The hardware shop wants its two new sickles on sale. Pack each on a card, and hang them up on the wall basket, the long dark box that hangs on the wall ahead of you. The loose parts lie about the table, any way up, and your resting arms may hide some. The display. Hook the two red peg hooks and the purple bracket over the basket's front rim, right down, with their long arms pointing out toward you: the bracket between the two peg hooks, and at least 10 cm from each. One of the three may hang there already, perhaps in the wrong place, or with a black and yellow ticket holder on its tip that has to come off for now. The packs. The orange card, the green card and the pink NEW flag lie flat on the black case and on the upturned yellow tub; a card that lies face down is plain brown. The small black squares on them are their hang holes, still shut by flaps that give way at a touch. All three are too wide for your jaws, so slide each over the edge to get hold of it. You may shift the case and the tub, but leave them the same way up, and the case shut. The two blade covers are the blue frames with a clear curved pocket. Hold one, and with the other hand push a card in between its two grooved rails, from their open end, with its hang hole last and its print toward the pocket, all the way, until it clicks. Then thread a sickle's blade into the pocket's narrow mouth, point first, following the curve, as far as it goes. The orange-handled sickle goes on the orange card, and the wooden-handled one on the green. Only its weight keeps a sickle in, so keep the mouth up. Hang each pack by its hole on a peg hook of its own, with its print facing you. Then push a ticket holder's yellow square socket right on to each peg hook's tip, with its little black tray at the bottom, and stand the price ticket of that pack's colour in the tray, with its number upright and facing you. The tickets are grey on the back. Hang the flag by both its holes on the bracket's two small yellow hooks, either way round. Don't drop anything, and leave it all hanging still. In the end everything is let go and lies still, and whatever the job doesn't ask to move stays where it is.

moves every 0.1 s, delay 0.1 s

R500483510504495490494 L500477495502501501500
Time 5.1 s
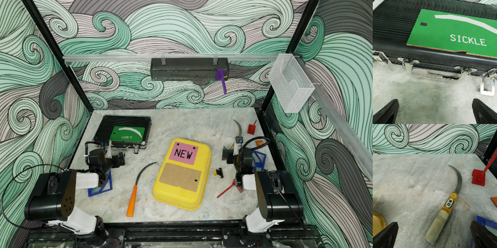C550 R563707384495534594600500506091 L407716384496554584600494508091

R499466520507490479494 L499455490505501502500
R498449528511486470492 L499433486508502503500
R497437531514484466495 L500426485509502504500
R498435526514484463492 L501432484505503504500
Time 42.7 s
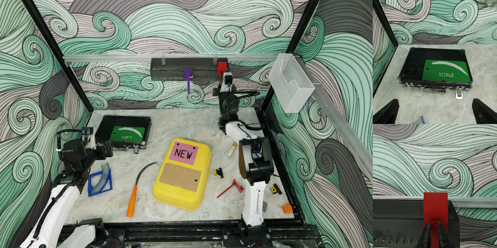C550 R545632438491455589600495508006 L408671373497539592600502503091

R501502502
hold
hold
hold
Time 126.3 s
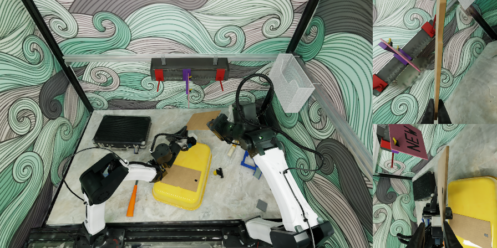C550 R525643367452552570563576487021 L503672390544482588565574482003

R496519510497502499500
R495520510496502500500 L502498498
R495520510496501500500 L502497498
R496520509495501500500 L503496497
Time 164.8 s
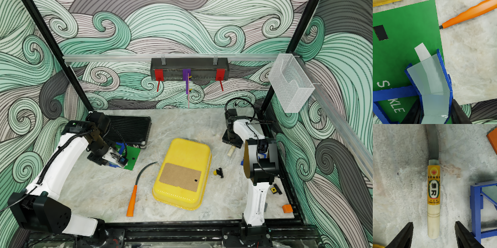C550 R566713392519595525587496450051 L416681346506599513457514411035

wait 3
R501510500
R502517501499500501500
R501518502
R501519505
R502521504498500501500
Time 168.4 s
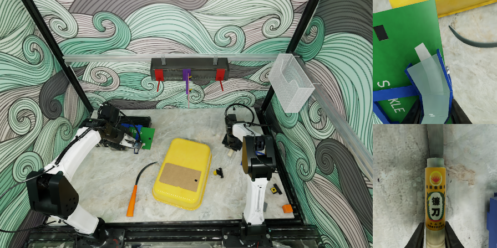C550 R568724392518596521587495450022 L436688379534585539464551422035

R486433483504508511490 L565483576528511469490
R476424468506514519490 L567477570530514469490
R469420458507518524490 L568472564531516468490
R464427448505521528490 L567467553532518468490
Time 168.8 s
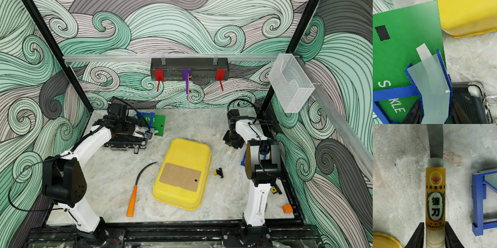C550 R563707386507597524582509443022 L452689398557564551473574438035

R462438439501521530490 L565464545532520469490
R461447435498521531490 L561463532533523470490
R461450433497521531490 L558462522533525471490
R460451432495520532490 L553463508534527473490
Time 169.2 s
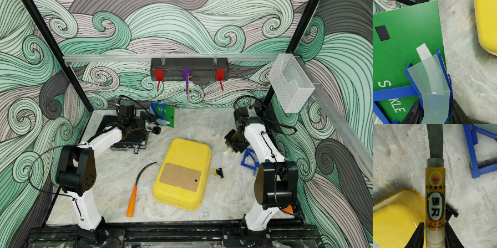C550 R553690367485595527564530429022 L469686411578534552486591461035

R459451431494519532490 L550465496534528475490
R453448438492516534490 L545471483535529478490
R448446444491514536490 L540476474535530480490
R440441462492509536490 L527479476528523486490
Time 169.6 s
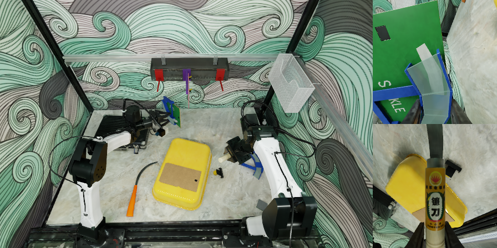C550 R542676349462589527539541418022 L483682411593505536499599488035

R435436475494504536490 L515481482520515490490
R433429485495500535490 L507481488514508494490
R435425489496497534490 L504485493510505495490
R437424485493493533490 L503492496507503497490
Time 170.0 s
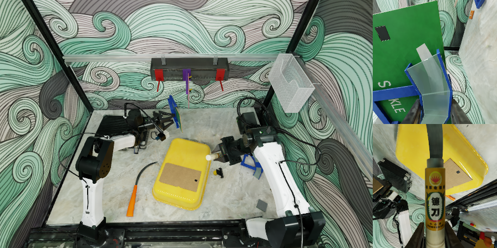C550 R523659343437574524523547415022 L487679407597495526505600500035

R439426482491491532490 L503494497505503497490
R443425474489488531490 L503497498504502498490
R446423467488486530490 L502499500
R452428470488484528490 L502501501
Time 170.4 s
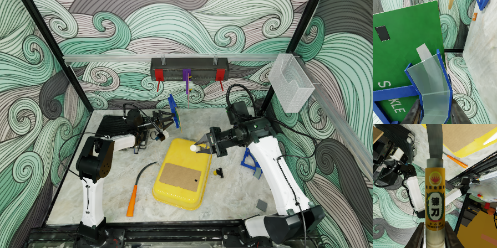C550 R506640339418556510519544412022 L487677406597492523507600504035

R458435476487483525490
R470459498490488518490 L501498501
R480479516494492513490 L500497501
R487493527498496508490 L500497502
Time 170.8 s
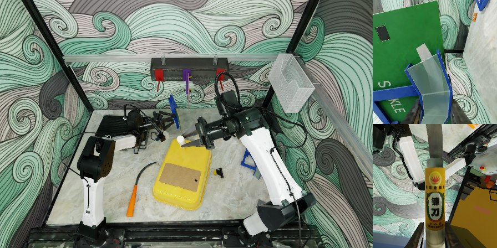C550 R495629339409542495522537410022 L487678406597492522507600504035

R489496531501497507490 L500498502
R494490520504497506490 L500497502
R497486506505497506490 L500498501
R499482495506496506490
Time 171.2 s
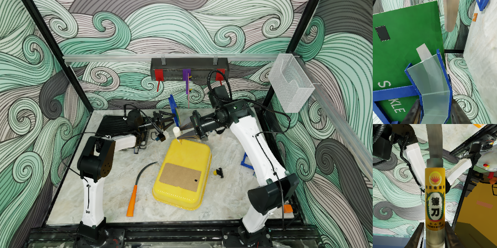C550 R492633349409541493522534408022 L487677406597492522508600505035

R500481491505497506490
R500481491505497506490
R500482491504497506490
R500483492505497505490
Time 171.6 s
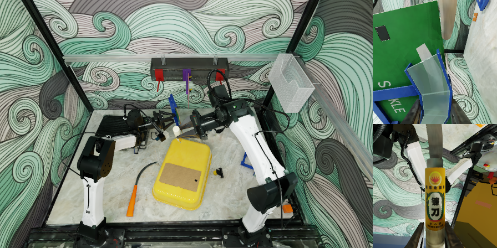C550 R492632349408539492523534409022 L487677406597492522508600505035

R500486493505498504490
R501490495504499502490
R501495496
hold
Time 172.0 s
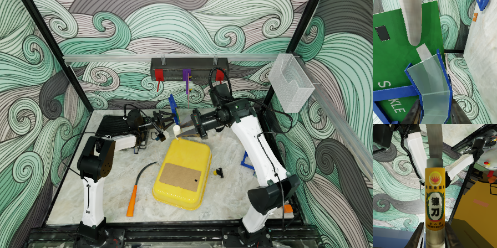C550 R492628347407536492523539411022 L487678406597492522508600505035

hold
R500502501
R500502501
R500502501
R500502501
R500502501
R500502501
R500502501
R500502501
R499502501
R499502501
R500502501
R500502501
R499502501
R508503502499500500490
R518503503498500501490
R522503506
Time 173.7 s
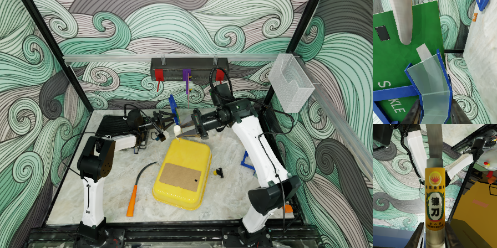C550 R495628347407537493522540411022 L488678406597492522507600504035

R521503508
R509504508497498502490
R502505511497498501490
R496506514
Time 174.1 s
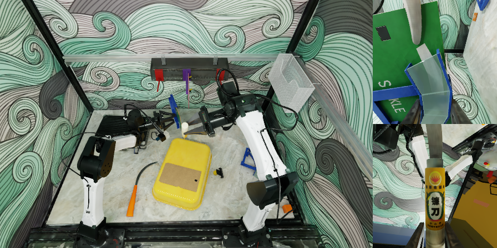C550 R499629350407535492522539411022 L488678407597492523507600504035

R492505517
R489504519497500500490
R485502520496500500490
R482501523495500499490
